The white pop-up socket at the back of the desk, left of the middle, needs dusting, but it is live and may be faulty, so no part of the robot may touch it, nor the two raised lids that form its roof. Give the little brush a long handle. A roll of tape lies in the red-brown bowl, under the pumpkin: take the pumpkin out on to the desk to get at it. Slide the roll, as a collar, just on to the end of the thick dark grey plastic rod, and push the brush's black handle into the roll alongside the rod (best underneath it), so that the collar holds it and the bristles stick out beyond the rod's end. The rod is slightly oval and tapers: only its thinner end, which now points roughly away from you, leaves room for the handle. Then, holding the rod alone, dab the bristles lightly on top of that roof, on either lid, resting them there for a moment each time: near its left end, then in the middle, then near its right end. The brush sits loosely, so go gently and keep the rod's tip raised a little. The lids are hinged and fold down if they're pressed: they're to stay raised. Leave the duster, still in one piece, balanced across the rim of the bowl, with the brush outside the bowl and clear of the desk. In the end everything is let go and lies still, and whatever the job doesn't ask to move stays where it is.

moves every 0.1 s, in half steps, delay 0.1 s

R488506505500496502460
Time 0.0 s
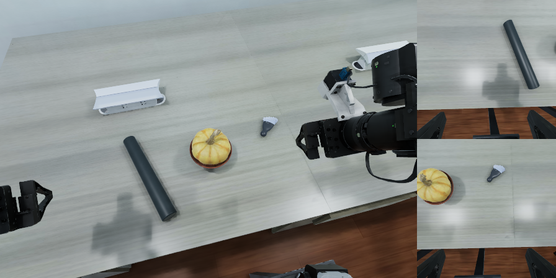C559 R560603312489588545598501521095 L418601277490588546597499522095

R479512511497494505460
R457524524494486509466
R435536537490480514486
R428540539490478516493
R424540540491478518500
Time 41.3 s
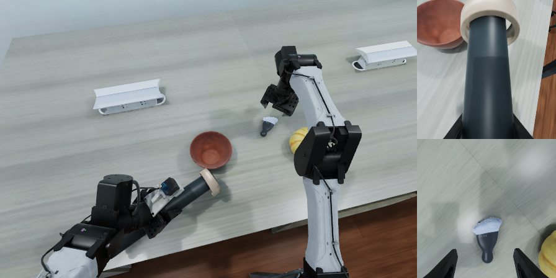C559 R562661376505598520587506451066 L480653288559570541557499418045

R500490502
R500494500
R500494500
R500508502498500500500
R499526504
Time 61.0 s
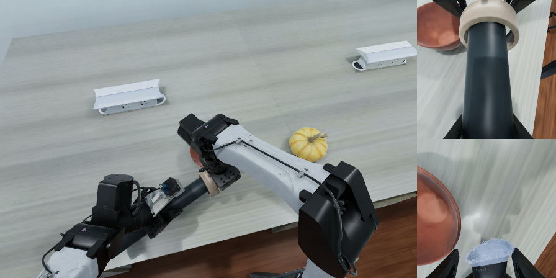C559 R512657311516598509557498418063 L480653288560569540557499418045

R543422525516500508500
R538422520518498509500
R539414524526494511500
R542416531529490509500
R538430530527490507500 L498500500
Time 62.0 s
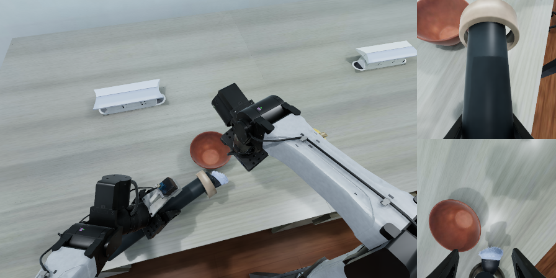C559 R524638322505595530566520427063 L478653289558570541559497420045

R518472568539452491500 L437458552506474501490
R516470566539452491500 L428462556504470501490
R514466566541454492500 L423468559502468500490
R507468553534462496500 L439480546500474502490
R503466552534462496500 L437488546500472502490
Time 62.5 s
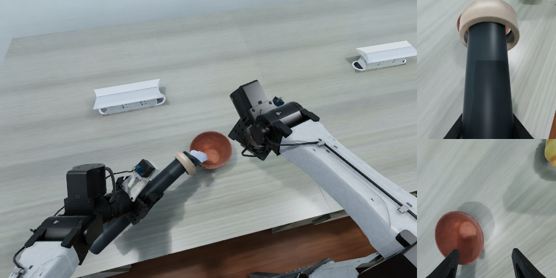C559 R529637331500590544583525450063 L465646298551568553572500431045

R503466554533460498500 L432492547500470502490
R503470546531466500500 L437492546500472502490
R502466548533464500500 L431492553501470502490
R499462551535460499500 L427492558504470501490
R498462547533466500500 L437492552504474501490
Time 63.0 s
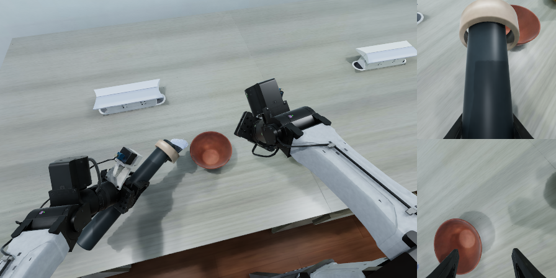C559 R532637337494585552591526468063 L456646304543569558581498442045

R500462549533464500500 L431492559506472501490
R500460549535460499500 L428492562507470504490
R499462545533464500500 L431490559509472504490
R501460546535462499500 L425492561509468504490
R498458549537460499500 L420492564509466504490
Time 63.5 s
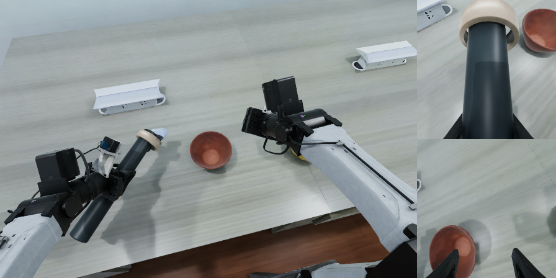C559 R535636344485579559596526490063 L443647312532570564590497457045

R497460545535464499500 L427490562509470504490
R498462547535462499500 L420490564509468504490
R497464551536458497500 L417488566509466504490
R497470545532464498500 L427488558509472504490
R498476547532462498500 L423490559509470504490
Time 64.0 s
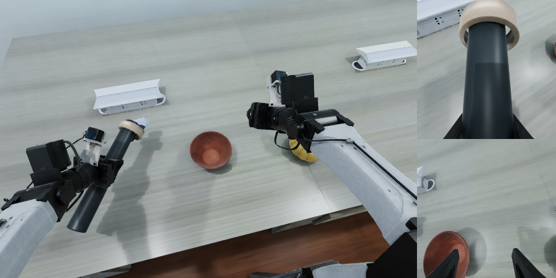C559 R538633351474571565596524512063 L431648320521570569596497473045

R494472548534458496500 L418490562509466504490
R495470544532462498500 L424490557507470504490
R498464549536460497500 L416490561509466506490
R497454553540456498500 L412490562509464506490
R495450550537462499500 L424490557509470506490
